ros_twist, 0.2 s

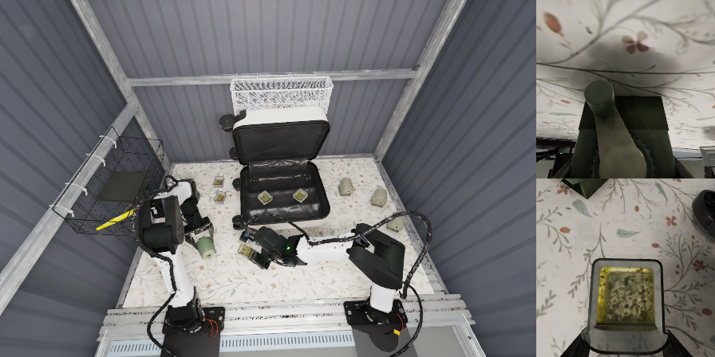R 209 105 39, 29 58 -76, 90 -43 1, 54. L 251 299 52, -51 -24 -82, 44 -90 -1, 62. Camera -124 49 873, 65 -1 -76, -4 -100 -2

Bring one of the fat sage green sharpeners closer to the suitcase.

right_twist: {linear: {x: 0.000, y: 0.000, z: 0.000}, angular: {x: 0.00, y: 0.00, z: 0.00}}
right_gripper: {position: 0.043}
left_twist: {linear: {x: -0.027, y: -0.074, z: 0.061}, angular: {x: 0.00, y: 0.01, z: 0.43}}
left_gripper: {position: 0.055}
